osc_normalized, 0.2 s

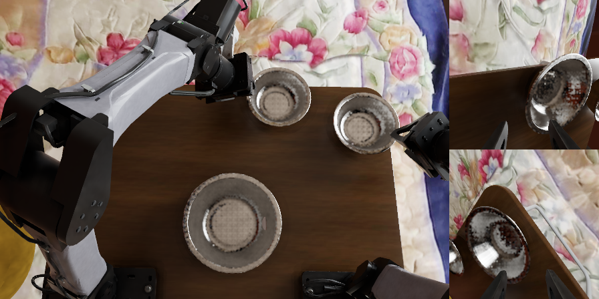R 266 -320 69, 38 26 -89, -58 -68 -45, 44. L 366 -19 66, 11 -44 -89, 0 -89 45, 45. Camera 55 4 719, 28 1 -96, 2 -100 -1

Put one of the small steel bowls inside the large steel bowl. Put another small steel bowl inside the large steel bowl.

[0.006, -0.009, -0.001, -0.007, 0.005, -0.010, 0.02, 0.000, 0.000, 0.000, 0.000, 0.000, 0.000, 0.00]
